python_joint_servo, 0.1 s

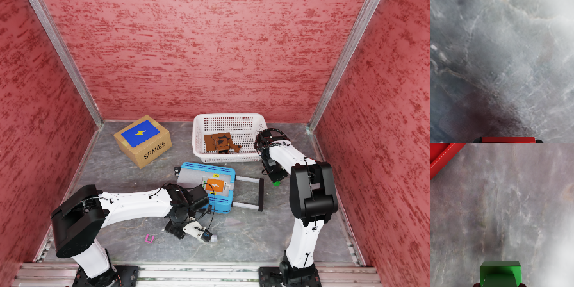R joints 9 109 79 -58 23 81, 364 -314 79, 10 -38 -92, -95 -30 2, 22. L joints -57 98 59 -51 0 60, 154 63 42, 1 0 -100, -88 47 -1, 32. Camera -135 -45 882, 64 -1 -77, 1 -100 1
right.servo_j([0.160, 1.902, 1.385, -1.012, 0.395, 1.409])
right.gripper.move(0.022)
left.servo_j([-0.996, 1.704, 1.036, -0.893, -0.002, 1.053])
left.gripper.move(0.032)

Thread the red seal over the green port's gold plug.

right.servo_j([0.038, 1.845, 1.404, -1.099, 0.136, 1.184])
right.gripper.move(0.010)
left.gripper.move(0.028)
